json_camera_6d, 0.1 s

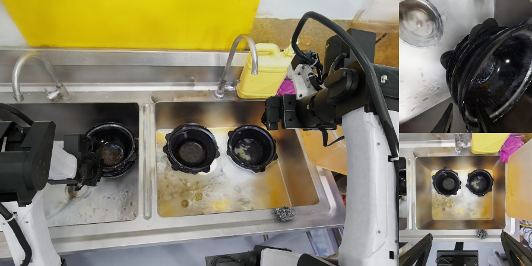R 187 -31 564, -16 9 98, 99 -2 16, 92. L -341 119 883, -1 8 100, 15 -99 9, 30. Camera 1000, 12 -52 -84
{"right": {"position": [0.187, -0.031, 0.564], "rotation": [-0.035, -0.995, 0.089, 0.987, -0.020, 0.161], "gripper": 0.092}, "left": {"position": [-0.341, 0.119, 0.883], "rotation": [-0.989, -0.149, 0.004, 0.149, -0.985, 0.085], "gripper": 0.030}}

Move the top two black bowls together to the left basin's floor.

{"right": {"position": [0.187, -0.031, 0.564], "rotation": [-0.035, -0.995, 0.089, 0.987, -0.020, 0.161], "gripper": 0.092}, "left": {"position": [-0.341, 0.119, 0.883], "rotation": [-0.989, -0.146, 0.004, 0.146, -0.986, 0.086], "gripper": 0.026}}
